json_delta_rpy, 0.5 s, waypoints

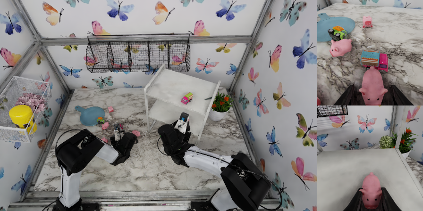R 347 -192 188, 87 -42 -23, -44 -90 -4, 26. L 385 160 15, 84 31 -44, 33 -94 -3, 52. Camera -122 -61 893, 63 -1 -77, -1 -100 0

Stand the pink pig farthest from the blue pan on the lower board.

{"right": {"position": {"x": -1.7, "y": -1.9, "z": -6.7}, "rotation": {"roll": -1.5, "pitch": 1.5, "yaw": 0.0}, "grip": 0.27}, "left": {"position": {"x": 0.4, "y": 0.2, "z": -0.6}, "rotation": {"roll": -0.1, "pitch": 0.0, "yaw": 0.0}, "grip": 0.56}}
